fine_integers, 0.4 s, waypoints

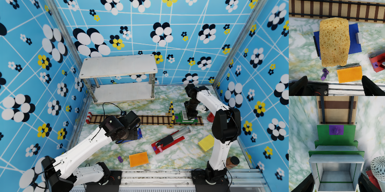R 373 -242 94, 0 -1 -100, -100 2 0, 75. L 183 174 193, 33 1 -94, 5 -100 0, 93. Camera -115 62 894, 64 1 -77, 0 -100 -1
37274,-24233,9369,21888,-22370,81,7451,18306,17370,19338,-30900,-725,-5218,9306

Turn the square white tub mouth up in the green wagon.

37301,-24222,9003,21898,-22387,45,6330,18327,17359,19360,-30900,-725,-5217,9352
